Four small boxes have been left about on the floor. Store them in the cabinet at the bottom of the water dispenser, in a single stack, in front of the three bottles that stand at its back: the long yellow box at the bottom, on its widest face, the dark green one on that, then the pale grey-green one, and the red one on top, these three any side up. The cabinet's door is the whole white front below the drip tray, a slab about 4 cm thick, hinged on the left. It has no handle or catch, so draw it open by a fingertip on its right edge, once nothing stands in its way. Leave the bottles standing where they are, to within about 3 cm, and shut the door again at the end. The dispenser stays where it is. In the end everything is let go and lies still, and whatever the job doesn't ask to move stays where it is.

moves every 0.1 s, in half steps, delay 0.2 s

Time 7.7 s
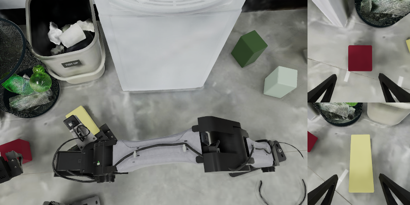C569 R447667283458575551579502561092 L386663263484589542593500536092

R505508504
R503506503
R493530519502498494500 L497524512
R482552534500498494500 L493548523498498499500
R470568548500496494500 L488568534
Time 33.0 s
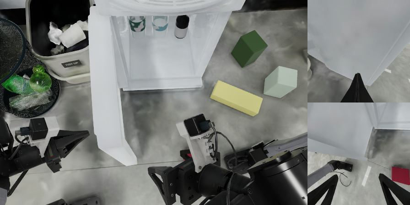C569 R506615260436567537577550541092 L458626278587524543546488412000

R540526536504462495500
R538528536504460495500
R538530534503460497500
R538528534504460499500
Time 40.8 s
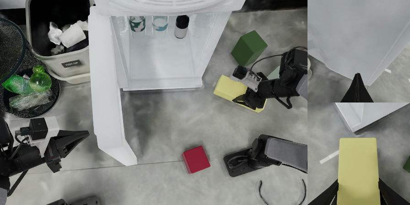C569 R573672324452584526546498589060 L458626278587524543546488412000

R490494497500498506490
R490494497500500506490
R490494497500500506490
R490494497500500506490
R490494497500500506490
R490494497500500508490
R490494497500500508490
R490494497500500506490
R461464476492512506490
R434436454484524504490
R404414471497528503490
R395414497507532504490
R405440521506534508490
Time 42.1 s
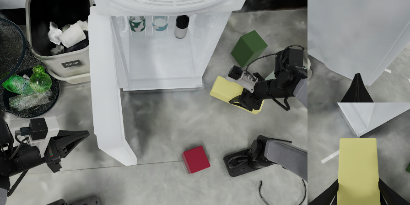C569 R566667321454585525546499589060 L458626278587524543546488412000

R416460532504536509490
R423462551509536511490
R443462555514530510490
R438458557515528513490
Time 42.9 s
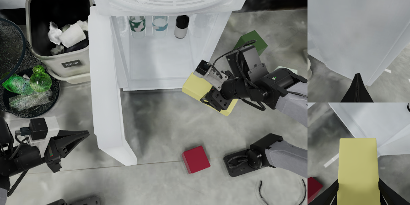C569 R540659319459587528557500582060 L458626278587524543546488412000

R418458556518518516490
R397458554517514515490
R417460549518514518490
R422460557518514518490
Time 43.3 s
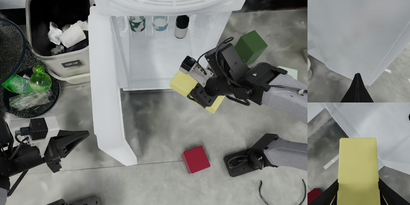C569 R530659322460587529559500581060 L458626278587524543546488412000

R417462564517514515490
R399462569515512515490
R400464580515512515490
R408466588516514517490
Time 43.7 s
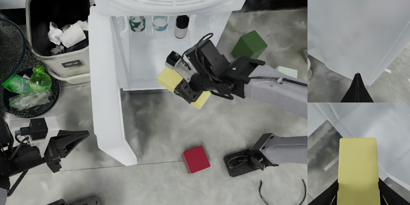C569 R520658326462587531561499579060 L458626278587524543546488412000

R424470585516514517490
R435474590516514517490
R441476598514512518490
R448476595515512519490
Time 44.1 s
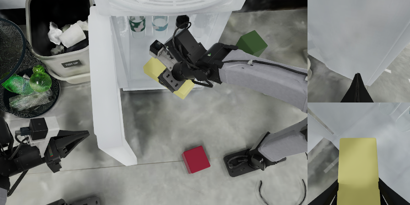C569 R509658335463587533564499577060 L458626278587524543546488412000

R449488598515512519490
R450498590515510519490
R453496578515508519490
R466502553512506516490
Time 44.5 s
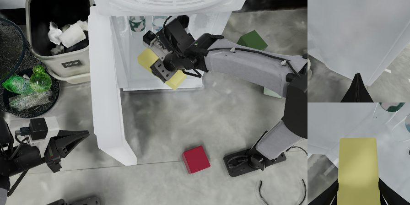C569 R503661345463586535567498574060 L458626278587524543546488412000

R478502535510504515490
R482502528511504513490
R485510523509504511490
R491518518506504508490
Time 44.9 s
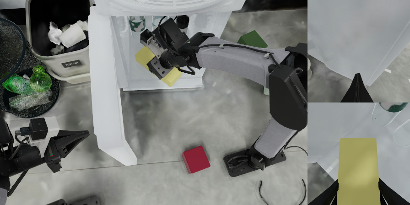C569 R501665349464586536568498573060 L458626278587524543546488412000

R492520514506504508490
R492518514506504508490
R491508510504502507490
R490504506502500507490
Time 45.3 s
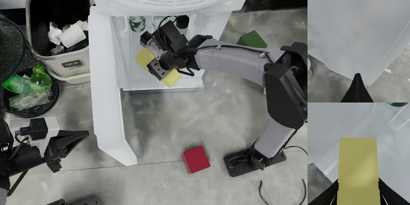C569 R501667350464586536568498573060 L458626278587524543546488412000

R492504500501498504490
R492504500
R494504500
R495504503
R495504503
R495504503
R495504503
R495504503
R495504503
R495504503
R493504502
R494504500
R494502500
R496502501
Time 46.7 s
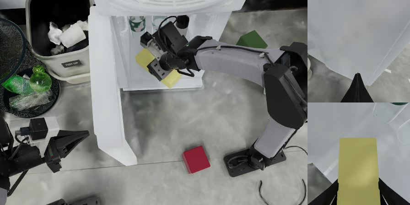C569 R501668349463586536568499573060 L458626278587524543546488412000

R496502501
R496502501
R496502501
R496502501
R496502501
hold
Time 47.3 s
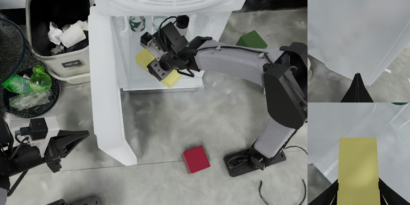C569 R501668349463586536568499573060 L458626278587524543546488412000

hold
hold
hold
R499500502500500500531
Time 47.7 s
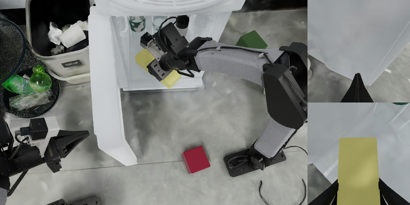C569 R501669349462585536568499573060 L458626278587524543546488412000

R499500502500500500531
R499498502500500500525
hold
hold
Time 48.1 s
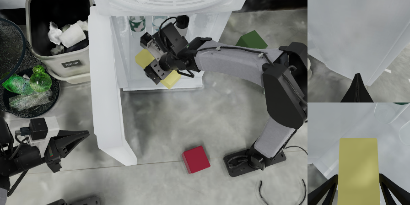C569 R501669349462585536568500574089 L458626278587524543546488412000

hold
R507460498498500499500
R513424491496502499500
R525412470
R535402450499502498500
R538418446
R540442432501510498500
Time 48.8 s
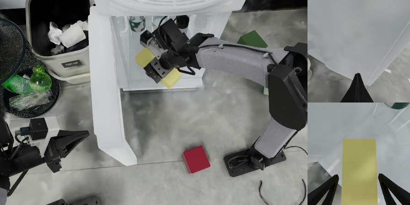C569 R502664348462586534567500574089 L458626278587524543546488412000

R541470414503516497500
R535486427502516494500
R519482439510528503460
R504480449520540512460
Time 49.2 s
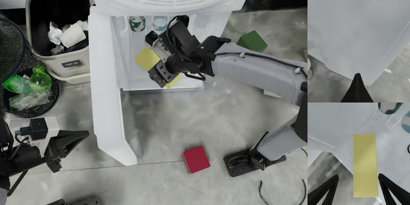C569 R505656338461585535568501573089 L458626278587524543546488412000

R499498444521550512460
R488498453525558515460
R491506487527566516461
R498520506527568514481
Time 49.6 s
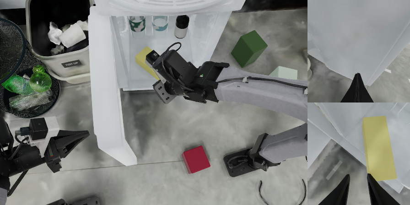C569 R504660324465584542576499565030 L458626278587524543546488412000

R516540532523558508500
R531554544517546505500
R544528558514530508500
R543500568513518512500
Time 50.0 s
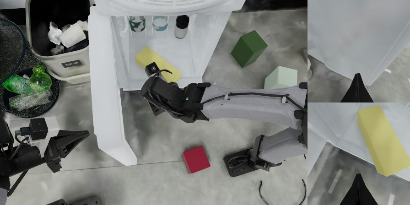C569 R503667321474579555589497546000 L458626278587524543546488412000

R555478576514526510500
R561468569512532508500
R541464545511524505500
R548466549510528501500
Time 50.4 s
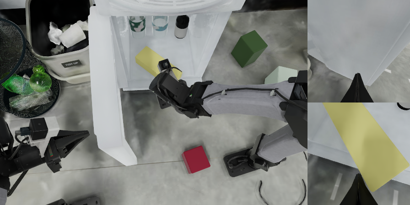C569 R511673330481578560594498533000 L458626278587524543546488412000

R553470555511534497500
R553470556511534497500
R548472557510534494500
R542478549508530492500
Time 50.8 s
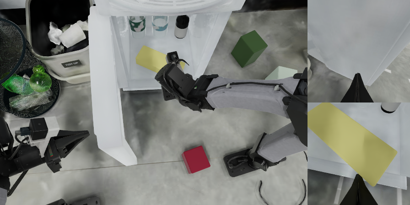C569 R516671336486577562597500522000 L458626278587524543546488412000

R541484545505528489500
R541488539505526489500
R538486534505522489500
R534486526505520491500
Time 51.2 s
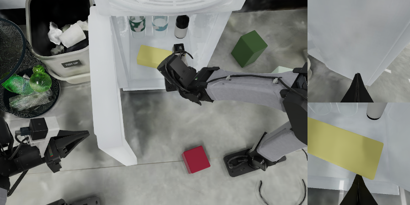C569 R520671342493576564599500512000 L458626278587524543546488412000

R524484517504514493500
R513482512505508495500
R506480508505506497500
R500478506506502500500
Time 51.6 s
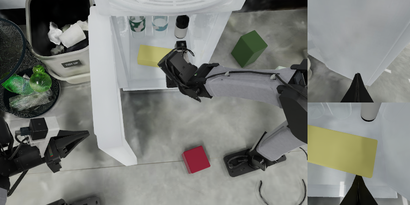C569 R521671345496577564600500507000 L458626278587524543546488412000

R500478506506504500500
R502478507506504500500
R504478509506504500500
R506478510506504500500
R504478509506504500500
R504478507506504500500
R504478507506504500500
R504478507506504500500
R504478507506504500500
R504478509506504500500
R504478509506504500500
R504478507506504500500
R504478507506504500500
R504478509506504500500
R516446480507510496500
R526414451508518492500
R530400430509514490500
R534398424509510490500
R542424439505510489500
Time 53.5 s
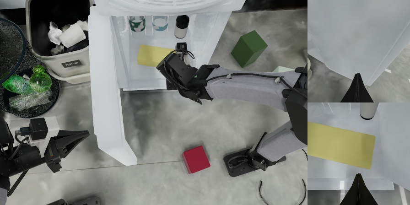C569 R521667340497577564600499506000 L458626278587524543546488412000

R561452438501506484500
R574464436497500482500
R583468428495496482500
R573478446497498482500
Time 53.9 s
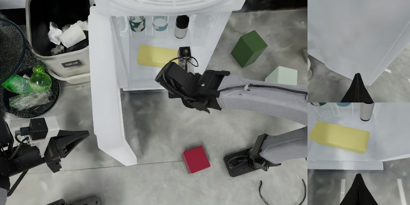C569 R522658330497577564600498507000 L458626278587524543546488412000

R579486450489494480540
R589492448483488481540
R600490441478482481540
R609482446478478483540
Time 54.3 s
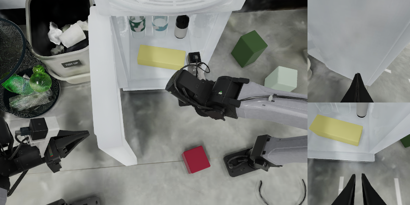C569 R529655322496579562599497511028 L458626278587524543546488412000

R613484455476476483540
R605490461476476483525
R599486472475476485509
R595480481474474489500
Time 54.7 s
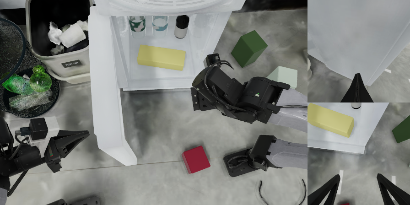C569 R541651317492583555598498517083 L458626278587524543546488412000

R581480486477476492500
R565474504477474492500
R552470521477472492500
R553470540476472491500
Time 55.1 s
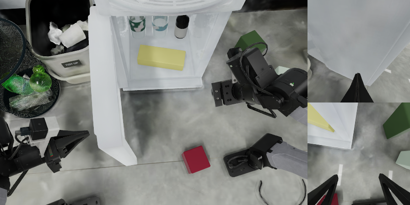C569 R557649318492589544598498521091 L458626278587524543546488412000

R535478522481474493500
R529484521479474492500
R533478524479474492500
R545472546477480492500
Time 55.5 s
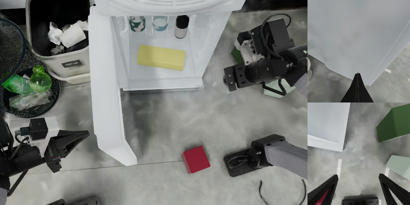C569 R566647327494593536597498524091 L458626278587524543546488412000

R536480527481484493500
R532484519477480492500
R537480523473480492500
R542480535471482494500
